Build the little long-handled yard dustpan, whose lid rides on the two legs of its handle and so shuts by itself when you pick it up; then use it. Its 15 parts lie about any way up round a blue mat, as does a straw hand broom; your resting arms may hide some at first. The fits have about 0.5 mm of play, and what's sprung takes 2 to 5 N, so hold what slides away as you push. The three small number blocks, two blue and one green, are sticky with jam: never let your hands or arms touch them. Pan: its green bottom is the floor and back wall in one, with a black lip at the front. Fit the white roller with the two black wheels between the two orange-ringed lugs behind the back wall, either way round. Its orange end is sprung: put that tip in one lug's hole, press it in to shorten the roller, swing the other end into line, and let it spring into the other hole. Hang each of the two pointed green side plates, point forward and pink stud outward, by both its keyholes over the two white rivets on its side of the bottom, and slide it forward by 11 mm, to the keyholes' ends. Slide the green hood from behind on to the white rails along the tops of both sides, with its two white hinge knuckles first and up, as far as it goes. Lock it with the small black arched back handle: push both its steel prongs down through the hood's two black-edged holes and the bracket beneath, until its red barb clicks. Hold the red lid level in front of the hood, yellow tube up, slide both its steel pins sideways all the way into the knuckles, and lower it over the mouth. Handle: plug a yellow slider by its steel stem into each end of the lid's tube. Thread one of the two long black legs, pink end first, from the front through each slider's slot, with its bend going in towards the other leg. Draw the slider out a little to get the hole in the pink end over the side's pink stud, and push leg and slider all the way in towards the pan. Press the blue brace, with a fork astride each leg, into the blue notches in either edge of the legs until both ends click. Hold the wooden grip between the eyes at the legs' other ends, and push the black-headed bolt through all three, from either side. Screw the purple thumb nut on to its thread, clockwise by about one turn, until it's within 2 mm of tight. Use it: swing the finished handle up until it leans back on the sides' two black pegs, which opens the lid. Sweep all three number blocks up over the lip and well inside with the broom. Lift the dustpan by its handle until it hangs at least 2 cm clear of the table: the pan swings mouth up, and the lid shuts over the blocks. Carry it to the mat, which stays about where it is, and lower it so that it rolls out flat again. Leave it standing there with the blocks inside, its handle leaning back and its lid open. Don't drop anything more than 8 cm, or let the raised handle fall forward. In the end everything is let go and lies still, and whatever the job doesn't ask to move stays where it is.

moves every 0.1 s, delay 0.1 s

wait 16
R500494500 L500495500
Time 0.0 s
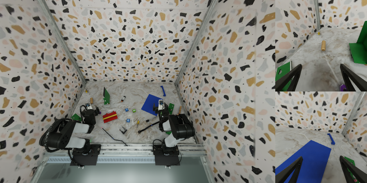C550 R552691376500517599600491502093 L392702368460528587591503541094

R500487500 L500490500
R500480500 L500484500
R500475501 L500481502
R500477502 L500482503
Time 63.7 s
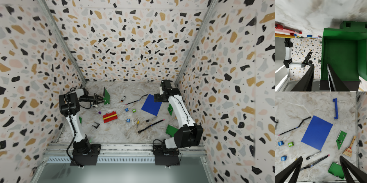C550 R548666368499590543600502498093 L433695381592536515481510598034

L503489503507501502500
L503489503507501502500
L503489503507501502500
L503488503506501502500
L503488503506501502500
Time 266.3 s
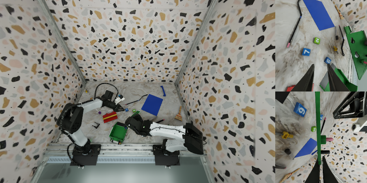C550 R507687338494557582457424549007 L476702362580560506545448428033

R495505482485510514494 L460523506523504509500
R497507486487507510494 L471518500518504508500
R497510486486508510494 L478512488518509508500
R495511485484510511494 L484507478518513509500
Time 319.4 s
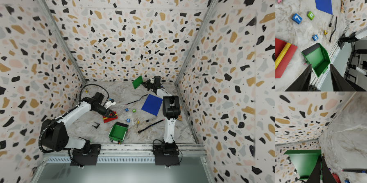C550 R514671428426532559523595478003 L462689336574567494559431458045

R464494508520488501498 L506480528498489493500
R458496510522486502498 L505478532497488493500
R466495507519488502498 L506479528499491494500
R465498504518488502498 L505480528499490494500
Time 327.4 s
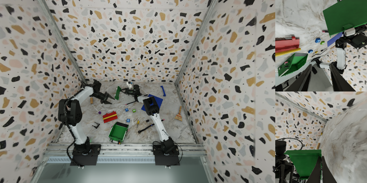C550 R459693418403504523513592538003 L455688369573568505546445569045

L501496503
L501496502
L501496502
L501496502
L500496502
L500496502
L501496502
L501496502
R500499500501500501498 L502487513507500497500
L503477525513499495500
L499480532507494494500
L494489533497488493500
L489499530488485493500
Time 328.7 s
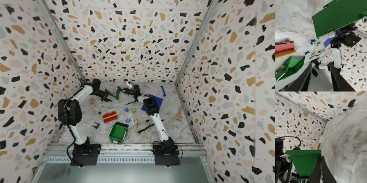C550 R459692418403503523512591539003 L455684376575565512544438565045

L488506525485484494500
R500502500 L490504520486486495500
R500502500 L493500515489488495500
L495498514491490495500
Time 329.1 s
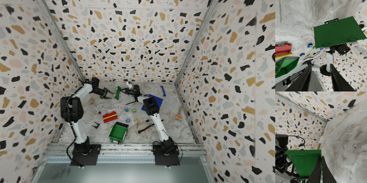C550 R459692418403503523512591539003 L452686384575565515531446578045

L495499512492492495500
L495501512492493496500
L496500508494495496500
L496500506494495496500
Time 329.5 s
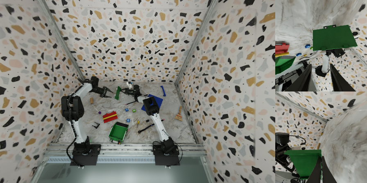C550 R459693418403503523512592538003 L451686387575564517524450583045

L496500505493494496500
L496501506493494496500
L497501505495496497500
L499500504496497497500
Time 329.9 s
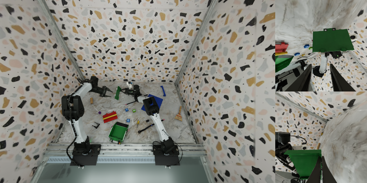C550 R459693418403503523512592538003 L450686389575564517520454587045

L500499502498498497500
L500498502498499497500
L499499502499499497500
L500499502
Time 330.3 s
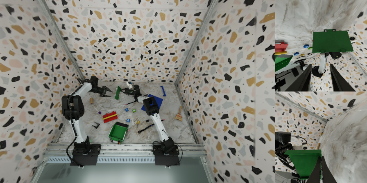C550 R459693418403503523512592538003 L450686389575564517518455588045

L499499501
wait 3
L502503503498499498500
L504506505498499498500
L506510507497499499500
L508511508
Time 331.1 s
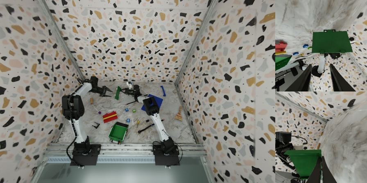C550 R459693418403503523512592538003 L450686389575563517517456588045

L510509506
L511506505
L513504503
L513506502
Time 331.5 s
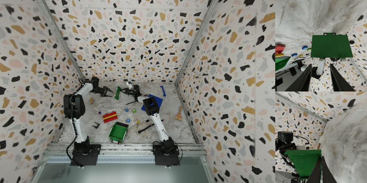C550 R459693418403503523512592538003 L451689392576563517515457589045

L512509501
L511511500
L509512498
L507511497
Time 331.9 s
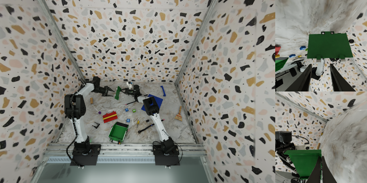C550 R459693418403503523512592538003 L454689393576562518515456588045

L505510497
L505509497
L504509497
L505509497
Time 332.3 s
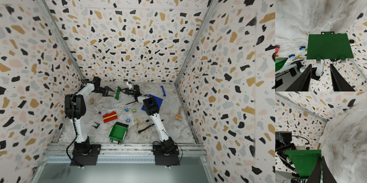C550 R459693418403503523512592538003 L454689393576562519515456588045

L504509497
L504509496
L504509496
L504509496
L504509497
L504509497
L504508497
L503507497
L503506497
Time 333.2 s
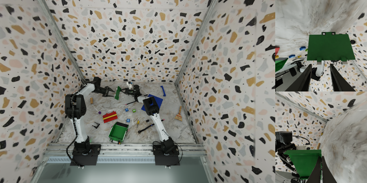C550 R459693418403503523512592538003 L454690393576562518515456589045

L503506497
L503505498
L503505498
L503505498
L503505498
L503505498
L503505498
L503505498
L502505498
L501505498
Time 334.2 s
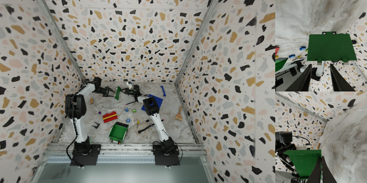C550 R459693418403503523512592538003 L455690392576562517515457589045

L499504499
L499502500
hold
hold
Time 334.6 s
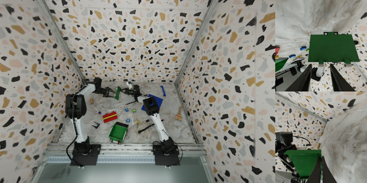C550 R459693418403503523512592538003 L456691392576563517516458589045

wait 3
L499501501500500501460
L499500500500500500460
L499500500500500500476
L499499500500500500489
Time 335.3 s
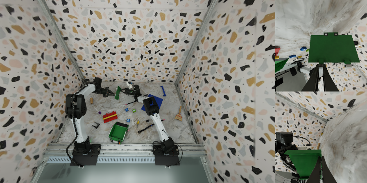C550 R459693418403503523512592538003 L455692392576563517516458589012

L500500500500500500489
L500499500500500500489
R500500500500500500530 L499499500
R500500500500500500530 L499500500
R500500500500500500520
hold
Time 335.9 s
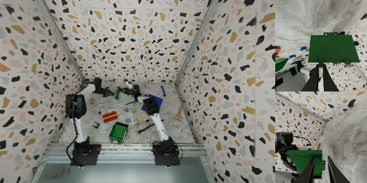C550 R459692418403503523512591539032 L455692392575564517516458589012

L500498500
L500498500
L500498500
L500498500
L500498500
L500498500
L500498500
L500498500
L500498500
L500498500
L500498500
R507500498 L500498500
R513500496 L500498500
R517501495 L500498500
R518495495 L500498501
R518483499503500501500 L500498501
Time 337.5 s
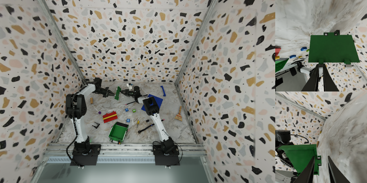C550 R460697416403505522513592536032 L455692392575564516516458590012

R515478502504501502500 L500497501
R514476502504501502500 L501497501
R512476500505501502500 L501497501
R511477498504500501500 L500497502
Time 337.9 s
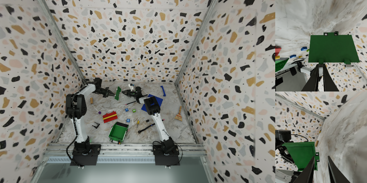C550 R464698416403505522513593535032 L455692391575564516516459590012

R512477498504500502500 L500497502
R512477500504500502500 L500497502
R509478500504501502500 L500497502
R507479501504501501500 L500497502
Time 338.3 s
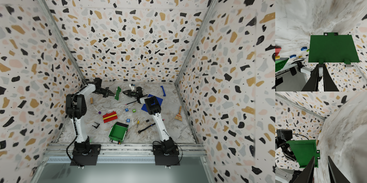C550 R467698415403505522513593535032 L455692391575564516516459590012

R504479500503500501500 L500497502
R504479500504500501500 L501497501
R504479500504500501500 L501497501
R504479501504501501500 L500497501
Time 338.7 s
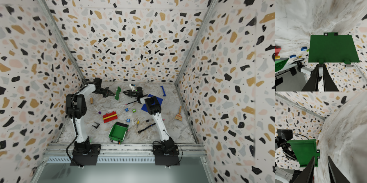C550 R467698415403505522513593535032 L455692391575564516516459590012

R504479501503501501500 L500497502
R504479501503501501500 L500497501
R504480501504501501500 L501497501
R504481501503501501500 L501497501
R504481501503501501500 L500497501
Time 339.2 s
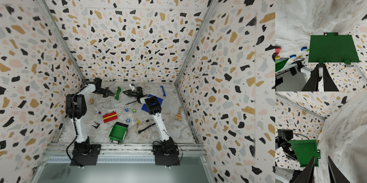C550 R467697415402505522512593536032 L455692391575564516516459590012

R504481501503501501500 L500497502
R504481501503501501500 L500497501
R504481501503501501500 L501497501
R504482502503501501500 L501497501
R503488502 L501497501
R502496501 L500497502
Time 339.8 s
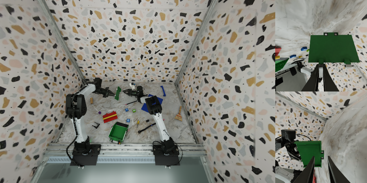C550 R468693415403503522512592538032 L455692391575564516516459590012

R501503500 L500497502
R501505500 L500497502
R501504500 L500497501
R500504500 L501497501
R500504500 L501497501
R500504500 L500497501
R501504500 L500497502
R500504500 L500497501
R500504500 L501497501
R501504500 L501497501
R511494506501504497500 L500497501
R521485513501508495500 L500497501
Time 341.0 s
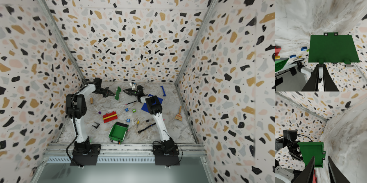C550 R468692415403503522511592538032 L455692391575564516516459590012

R527478517502511494500 L500497501
R533472520503513492500 L501497501
R535476518502514490500 L501497501
R532486515499514489500 L500497501
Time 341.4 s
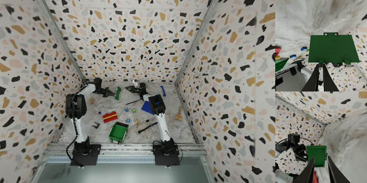C550 R475684418405505529518590541032 L455692391575564516516459590012

R534493511498514488500 L510498500505504502490
R536497508497514487500 L520498499509507505490
R537499506496513487500 L526498499511510507490
R539496504497513486500 L530498498514511509490
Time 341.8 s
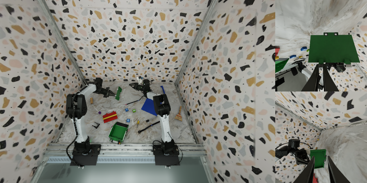C550 R486674421411514543533586540032 L458693391575564515519457588012

R541495501497513486500 L527498499516511510490
R540497498497512486500 L523497501517510510490
R541499494497512485500 L523495501518510510490
R542501491496511485500 L524493501519510510490
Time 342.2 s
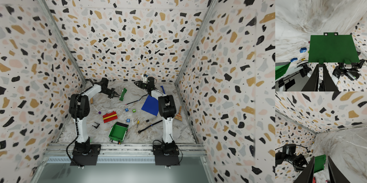C550 R498668422419523555547581536032 L468694388573567512532451581012

R540504489495511485500 L524491501520510509490
R541504486495510485500 L525488500521511509490
R541506483494510484500 L526486499521511509490
R540508481494509484500 L525485499521510508490
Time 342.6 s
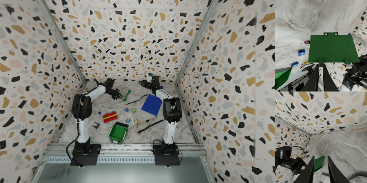C550 R509663419429532563560574530032 L477696386570571511545445570012

R539509479493509484500 L526484499522510508490
R539511476493508484500 L526483500523510507490
R538513475492507485500 L524483500523509507490
R537514472492507485500 L525485499523510507490
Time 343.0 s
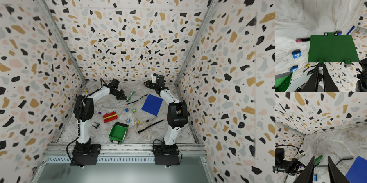C550 R521660412440542568572565524032 L486696384567573513556439556012

R536514470491507484500 L525487498523510507490
R534515469491506485500 L525488498522510506490
R533516467491505485500 L525489497522510506490
R534518465490505485500 L526490496522510506490
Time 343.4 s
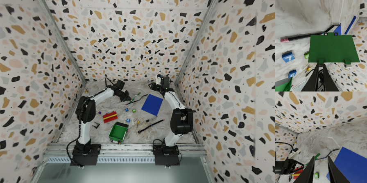C550 R531658404451551571582555517032 L495696381565574515565435540012

R532520464489505485500 L525490497522509506490
R531520463489504486500 L525491495522510506490
R530520461488504486500 L526492495522510506490
R529521461488504486500 L524493495522509505490
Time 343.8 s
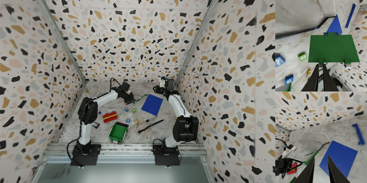C550 R540659394462559571589544511032 L504696377564575517572434523012

R527522459487503486500 L526495494522510505490
R526523457487503486500 L526496493522510505490
R525524458486503487500 L526495494522509505490
R524524457486502488500 L526498494522510505490
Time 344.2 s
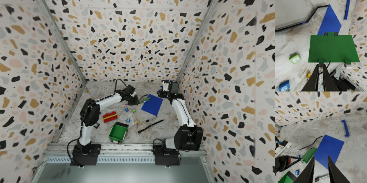C550 R548660382472567569594533506032 L512697372563575519576435505012

R523524456486502488500 L526501493522510505490
R522525456485502488500 L525504493521509505490
R520525454485501488500 L525507492521509505490
R520525453484501488500 L526509491521509505490
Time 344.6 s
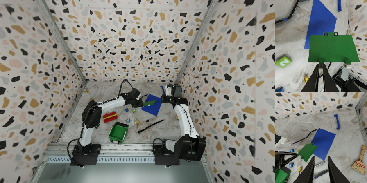C550 R554662370482574565597522502032 L521697366563575522578439486012

R519526453484501489500 L525511491521509505490
R517525454484501490500 L527514488521510506490
R515526456483500491500 L529515486522511506490
R512524463484500492500 L524512490520509505490
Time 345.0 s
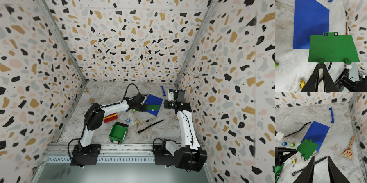C550 R559665358491579560599512499032 L529700359563574524577445468012

R509523468485500494500 L524512488521509504490
R508522471486500495500 L524512487522509504490
R507520475487500496500 L521511490521507504490
R505518482489500497500 L523511485521508504490
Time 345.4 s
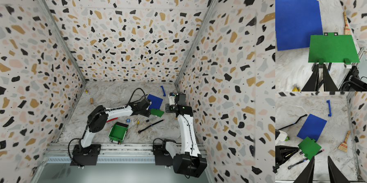C550 R561667349496583555600505499032 L537704351563574525574454451012

R503516488490500499500 L523511483522509504490
R502515492491501500500 L520509486521507503490
R501514493491501500500 L521510483521508503490
R501514493491501500500 L521510481521508502490
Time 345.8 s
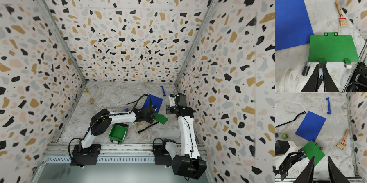C550 R562668347498584554600503500032 L544707342563573527568465436012

R501514494491501501500 L519509484520507502490
R501514494492501501500 L518508483520507501490
R500514494492501501500 L516506486520506501490
R500514494492501501500 L513504489519505500490
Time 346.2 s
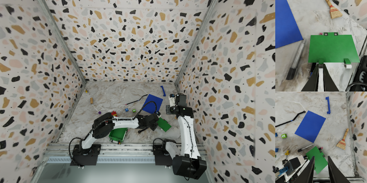C550 R562668347498584554600503499032 L549711332564571528561475425012

R500513495492501501500 L510502495516502500490
R500513495492501501500 L508501498514501499490
R500513495492501501500 L507501501513500499490
R500513495492501501500 L507500500512500499490
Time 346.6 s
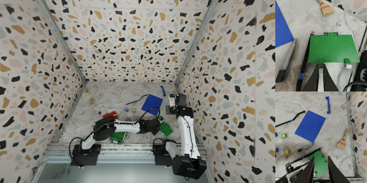C550 R562668347498585553600503499032 L552712327565570530556483418012

R500513495492501501500 L506501500512500499490
R500513495492501501500 L505500501511500498490
R500511495493501501500 L505499502510499498490
R500508496495500500500 L505500502510499498490
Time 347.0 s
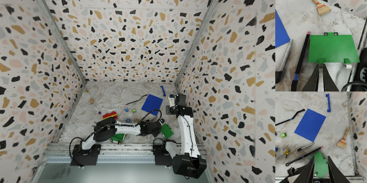C550 R562670346498586551600503499032 L554713324565569531553488416012

R500504497 L505500501510499498490
R500503498 L505500501510499498490
R500503499 L503499503509498498490
R500503499 L502499507508497498490
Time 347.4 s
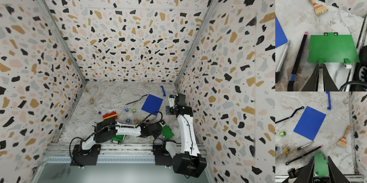C550 R563671346498587549600503499032 L555713322566568531551490414012

R500502499 L501499509507497498490
R500502499 L501499509507497498490
R500502499 L501500509507497498490
R500502499 L501500509506497498490
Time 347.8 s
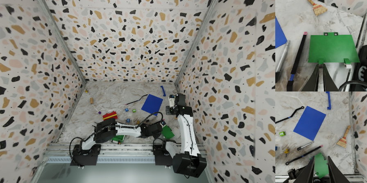C550 R563671346498587549600503499032 L555713322566568532550491414012

R500502499 L501499509506497498490
R500502499 L501499509506497498490
R500502499 L501499509506497498490
R500502499 L501499509506496497490
R500502500 L501499509506497498490
R500502500 L501500508506497498490
R500502500 L501499507505497498490
